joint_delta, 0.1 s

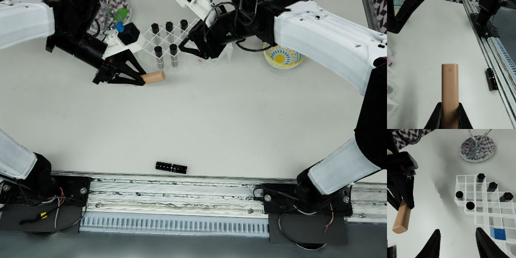R joints 30 91 67 -25 -31 -18, 317 -20 164, 23 72 -66, 88 -44 -17, 46. L joints -17 94 61 -52 57 72, 237 87 126, -21 -82 -54, -97 12 20, 19. Camera -118 -41 699, 38 1 -92, 4 -100 1

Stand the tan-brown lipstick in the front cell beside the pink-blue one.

R494415418578402506501 L486474506534571451487
